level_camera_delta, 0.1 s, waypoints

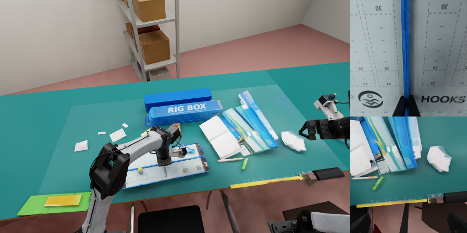R 503 524 366, -4 88 47, 100 2 4, 95. L -78 812 388, -3 100 0, 21 1 -98, 6. Camera 848, -2 76 65, 100 3 0

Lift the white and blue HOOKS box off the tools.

L392469476501500500494
